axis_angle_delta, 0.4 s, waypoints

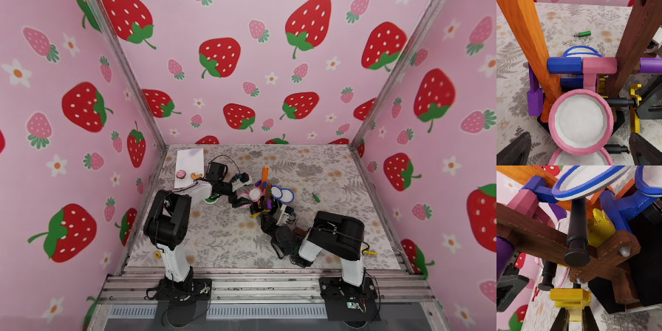R 274 -3 59, 86 45 -22, 7 -53 -84, 13. L 358 63 106, 10 -87 -49, -99 -11 0, 92. Camera -118 62 886, 63 0 -78, -1 -100 -1

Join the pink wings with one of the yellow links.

right position: 0.1 -0.1 0.0; rotation: -0.08 -0.25 -0.96 0.4; gripper: 0.0
left position: 0.3 -2.6 -1.6; rotation: -0.70 0.54 -0.46 1.0; gripper: 9.2
